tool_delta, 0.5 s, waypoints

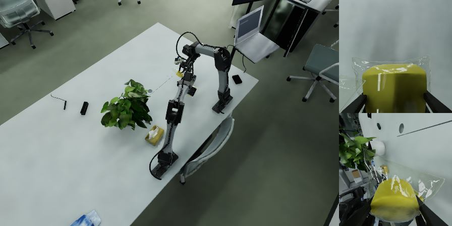R 91 1141 1001, -56 58 -60, 40 82 41, 65. L 157 1227 915, 28 85 44, 85 0 -53, 72. Camera 1314, 0 86 50, 100 0 0

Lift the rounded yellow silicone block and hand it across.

R512450503539496495493 L472501548502473498494
